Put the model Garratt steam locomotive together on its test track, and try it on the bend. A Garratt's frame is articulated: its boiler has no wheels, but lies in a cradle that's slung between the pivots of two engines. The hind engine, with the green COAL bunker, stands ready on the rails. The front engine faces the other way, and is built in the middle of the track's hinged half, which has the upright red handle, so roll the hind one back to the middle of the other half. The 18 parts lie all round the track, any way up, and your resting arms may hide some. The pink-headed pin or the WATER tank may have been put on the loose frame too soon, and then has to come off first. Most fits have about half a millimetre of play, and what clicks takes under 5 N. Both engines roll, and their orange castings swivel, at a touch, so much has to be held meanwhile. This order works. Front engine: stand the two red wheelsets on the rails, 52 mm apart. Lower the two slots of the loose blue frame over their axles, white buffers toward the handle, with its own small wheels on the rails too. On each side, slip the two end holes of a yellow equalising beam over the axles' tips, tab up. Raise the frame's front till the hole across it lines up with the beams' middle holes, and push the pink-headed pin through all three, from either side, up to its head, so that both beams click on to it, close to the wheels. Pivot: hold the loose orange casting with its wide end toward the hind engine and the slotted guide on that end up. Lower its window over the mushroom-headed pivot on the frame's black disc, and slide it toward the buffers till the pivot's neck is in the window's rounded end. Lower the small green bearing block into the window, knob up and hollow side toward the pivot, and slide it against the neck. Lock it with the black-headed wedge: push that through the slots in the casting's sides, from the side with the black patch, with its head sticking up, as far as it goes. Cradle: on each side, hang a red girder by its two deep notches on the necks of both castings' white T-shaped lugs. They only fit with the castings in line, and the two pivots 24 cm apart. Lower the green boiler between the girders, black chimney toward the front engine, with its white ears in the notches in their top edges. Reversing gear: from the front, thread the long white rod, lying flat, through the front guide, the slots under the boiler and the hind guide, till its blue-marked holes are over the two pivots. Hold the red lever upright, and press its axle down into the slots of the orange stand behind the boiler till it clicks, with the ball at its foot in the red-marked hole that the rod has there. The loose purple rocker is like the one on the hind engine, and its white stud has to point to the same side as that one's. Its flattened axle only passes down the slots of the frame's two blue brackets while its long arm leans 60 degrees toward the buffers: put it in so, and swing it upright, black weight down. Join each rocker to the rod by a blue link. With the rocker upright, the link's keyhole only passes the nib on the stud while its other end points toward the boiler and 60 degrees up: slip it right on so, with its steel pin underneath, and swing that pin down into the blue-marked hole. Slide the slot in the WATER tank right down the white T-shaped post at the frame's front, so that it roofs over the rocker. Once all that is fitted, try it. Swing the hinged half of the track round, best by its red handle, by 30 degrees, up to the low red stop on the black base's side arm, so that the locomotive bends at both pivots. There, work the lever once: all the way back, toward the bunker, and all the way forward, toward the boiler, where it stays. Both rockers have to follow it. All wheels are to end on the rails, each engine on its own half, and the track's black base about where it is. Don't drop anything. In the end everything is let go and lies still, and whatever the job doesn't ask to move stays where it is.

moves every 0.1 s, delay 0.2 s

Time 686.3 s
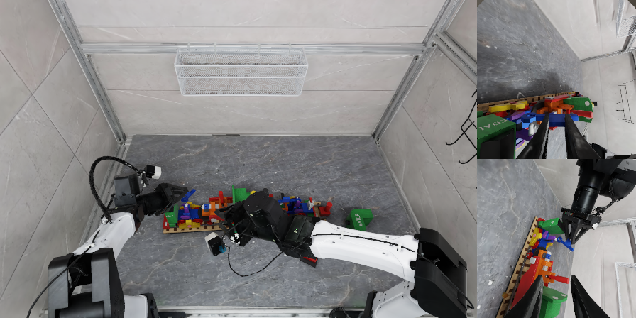C550 R484672338424547544478417551037 L457684365565544562555416502021

L501507496495500502490
L501507496496500502490
L501505497497500501490
L501505497497500501490
L501504497
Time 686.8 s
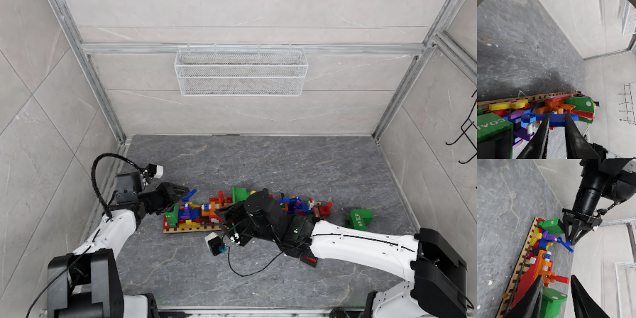C550 R484672338424547544478417551037 L457684365564547560557418504021

L501503498
hold
hold
hold
hold
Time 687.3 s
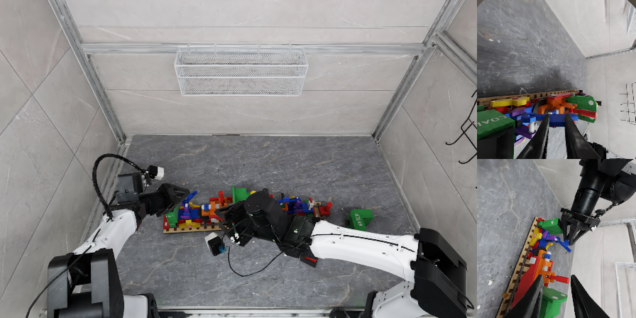C550 R484672338424547544478417551037 L458685364564549559557418506021

hold
L500499500
L501499499500501499490
L502499498
L503499497499501498490
L503498496499502497490
L504498496499502497490
L505498495499503496490
L505497495499503496490
L505497495499503496490
L504497496499502497490
L504497497500502497490
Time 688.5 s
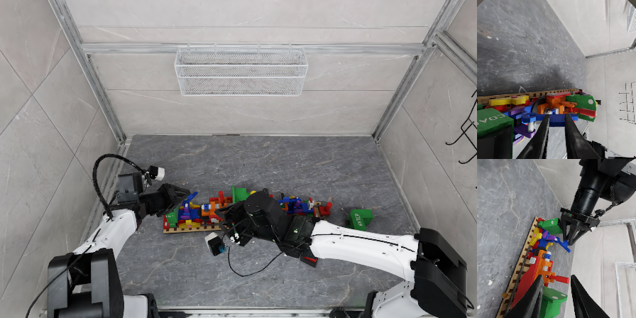C550 R484672338424547544478417551037 L458685364565549558556417506021

L503497497500502497490
L503497497500502497490
L503498498
L502499499
L501499499
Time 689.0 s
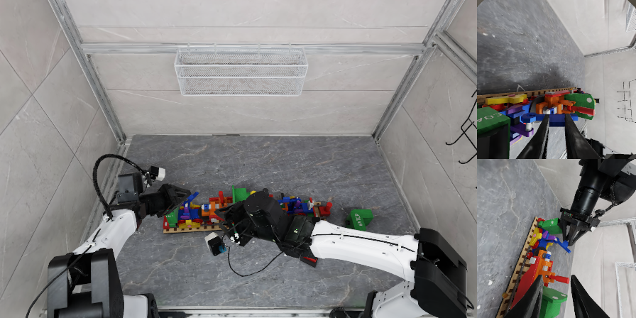C550 R484672338424547544478417551037 L459685363567548557555417506021

hold
L500501499500499501490
L500503498499498503490
L500503498499498505490
L500503498500497506490
L498502498500497506490
L497501498501497506490
L496501496500497505490
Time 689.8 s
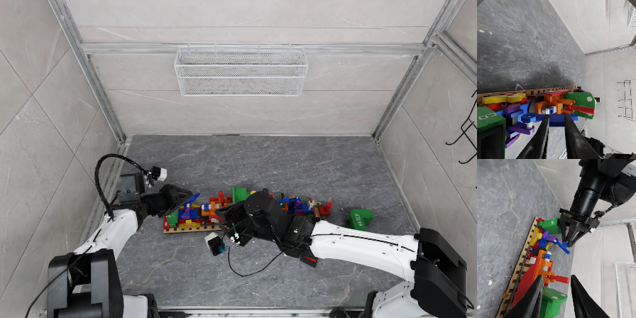C550 R484672338424547544478417551037 L460685363566549556556418506021

L497500495501497504490
L497500494501498503490
L498501493501498503490
L499501493
L499500492
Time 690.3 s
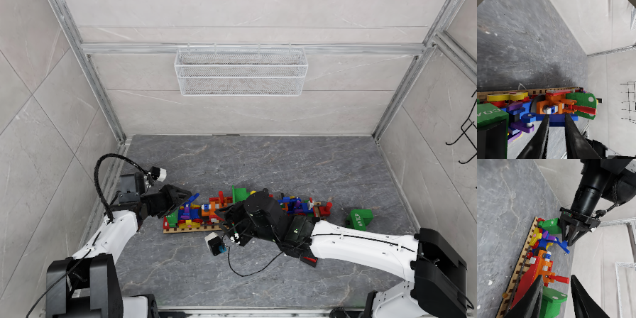C550 R484672338424547544478417551037 L459685362564551557558419507021

L499500494
L499500495
L499500496
L499500496
L499500496
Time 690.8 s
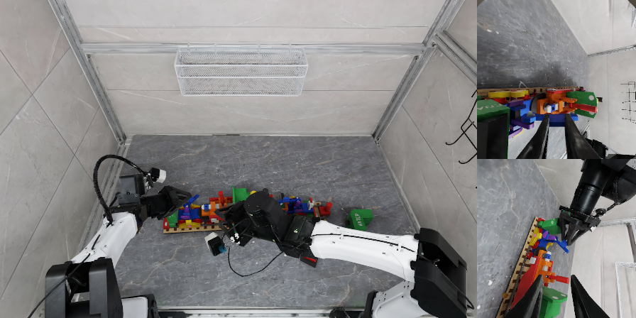C550 R484672338424547544478417551037 L459685361564551557558419508021

L499500497
hold
hold
hold
hold
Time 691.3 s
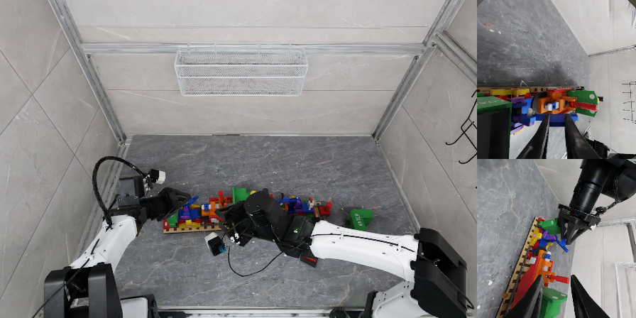C550 R484672338424547544478417551037 L459685360563552558559420508021

L500503500500500506490
L500506499499500512490
L501507499498500518490
L500507500496499522490
L499507501495497522490
L497507501495496521490
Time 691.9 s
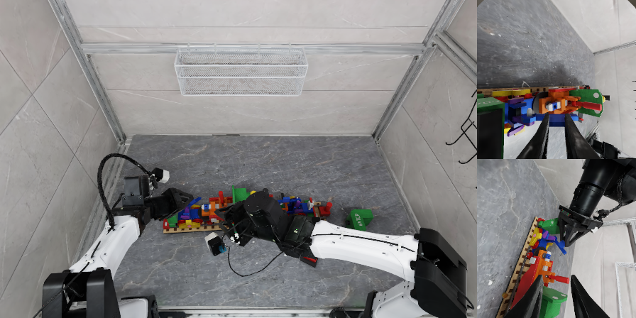C550 R484672338424547544478417551037 L462685360557559558569428504021

L496507501495496521490
L495507501495495522490
L495508501496495524490
L496508502496495524490
L495508503496495522490
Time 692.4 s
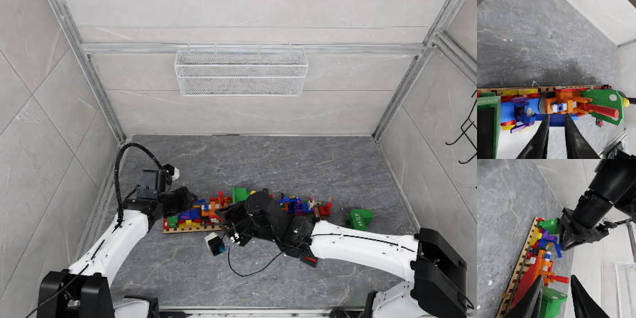C550 R484672338424547544478417551037 L464686359540572557585448506021

L493507503496495519490
L492506503496495516490
L491505502496495516490
L495504502497496514490
L497504503497497512490
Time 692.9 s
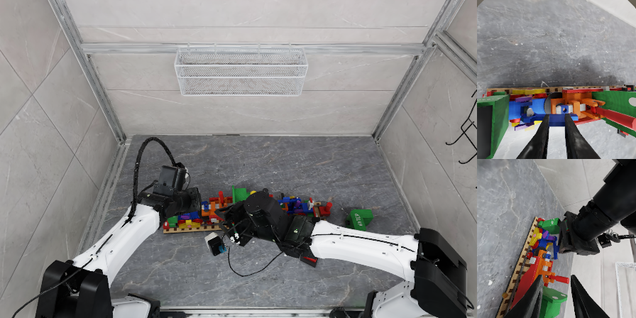C550 R484672338424547544478417551037 L465687360524579556594467507021

L496502503498497508490
L495502503498497506490
L494501503498497504490
L495501502498497503490
L495501502498497503490
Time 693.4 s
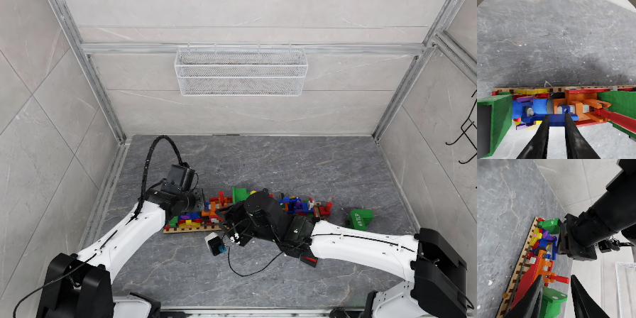C550 R484672338424547544478417551037 L466688360518581556596474507021

L495501502498497503490
L496501502498498503490
L497501502499498502490
L497501502
L498500502
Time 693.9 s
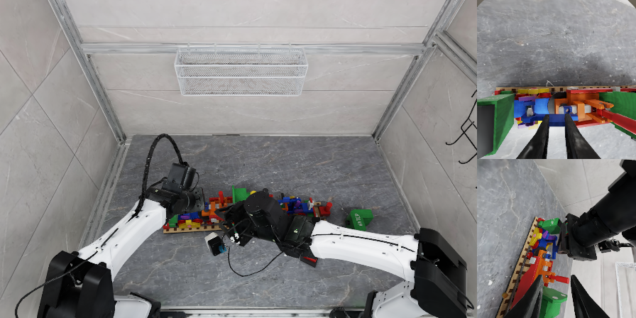C550 R484672338424547544478417551037 L466688360516583554597476508021

hold
hold
hold
hold
L499501500500499502490
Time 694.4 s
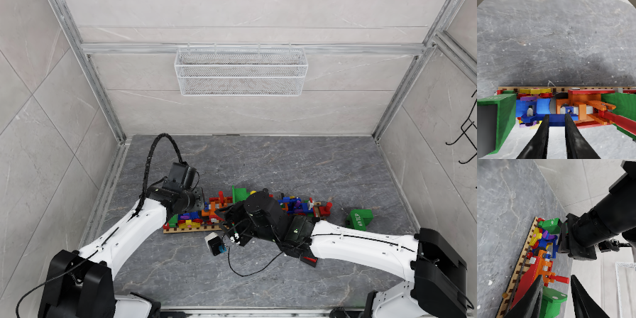C550 R484672338424547544478417551037 L465688360515583554597477509021

L498502500500499505490
L499502500499499506490
L499502499499499506490
L499502499499499506490
L498502499500499506490
L498502499500499506490
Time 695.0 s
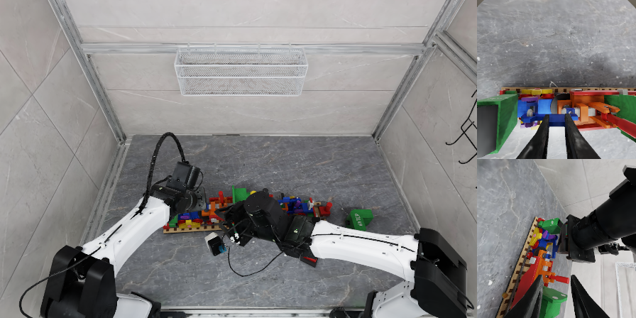C550 R484672338424547544478417551037 L465688360509584554598482510021

L498503499500499506490
L498503499499499507490
L499503499499499507490
L500502499499500506490
L501502500500500505490
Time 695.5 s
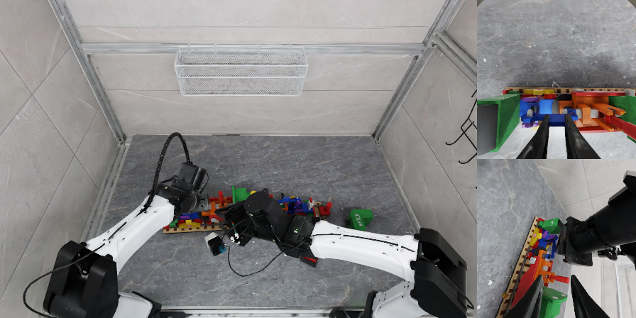C550 R484672338424547544478417551037 L466689361504584554599489510021

L500501500500500503490
hold
hold
hold
L500500500500500501522
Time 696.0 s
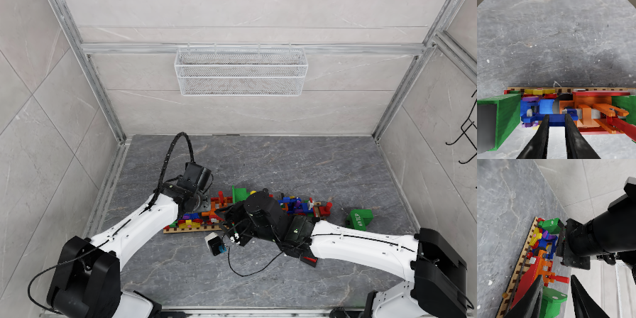C550 R484672338424547544478417551037 L466689361501585553599493510021

L500500500500500501522
L500500500500500501515
L499502499
L499503498
L500502498
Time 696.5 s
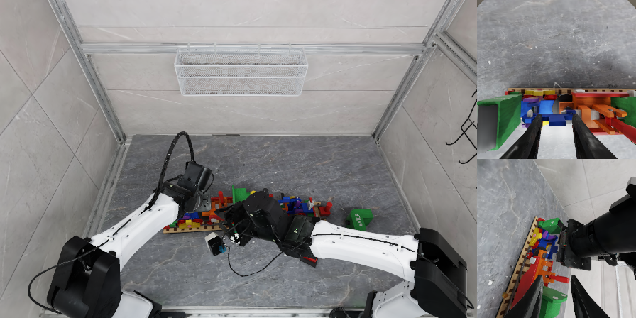C550 R484672338424547544478417551037 L467689361500584554599494510041

L500502498
L500502498
L499502498
L499502498
L499502499
L499502499
L499502499
L499502499
L500502499
L499502499
L499502499
L500502499
L499502499
L499502499
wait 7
R509502502499502499540 L501497498
R517505504497504497540 L501494497
R531509505494506494538 L500490495
